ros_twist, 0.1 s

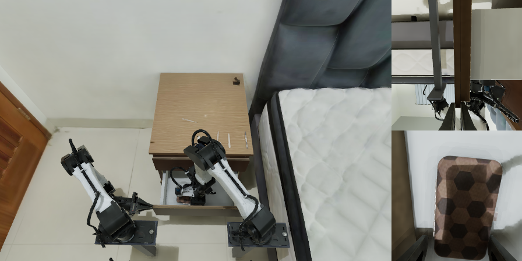R 216 -1 197, -3 25 -97, 100 1 -3, 70. L 145 200 285, -3 -96 -26, 100 -3 1, 7. Camera -157 -20 1374, 56 1 -83, 2 -100 0

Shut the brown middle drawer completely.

right_twist: {linear: {x: -0.003, y: -0.008, z: 0.067}, angular: {x: 0.02, y: -0.01, z: 0.01}}
right_gripper: {position: 0.070}
left_twist: {linear: {x: -0.003, y: 0.009, z: -0.018}, angular: {x: 0.13, y: -0.17, z: -0.02}}
left_gripper: {position: 0.000}
